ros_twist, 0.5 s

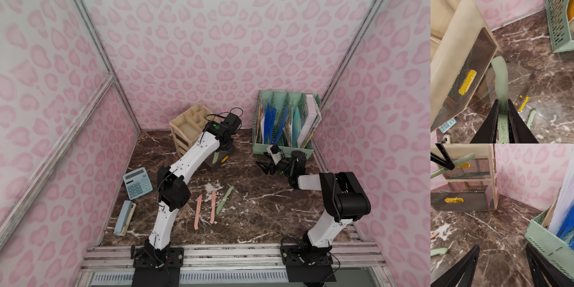R 414 -179 118, 65 71 -27, 73 -68 -2, 75. L 434 44 216, 53 6 -85, -25 -94 -23, 17. Camera -119 63 884, 64 0 -77, -1 -100 -1

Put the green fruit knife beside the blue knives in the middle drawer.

right_twist: {linear: {x: 0.000, y: 0.000, z: 0.000}, angular: {x: 0.00, y: 0.00, z: 0.00}}
right_gripper: {position: 0.076}
left_twist: {linear: {x: 0.024, y: 0.013, z: -0.006}, angular: {x: 0.04, y: -0.05, z: 0.00}}
left_gripper: {position: 0.000}
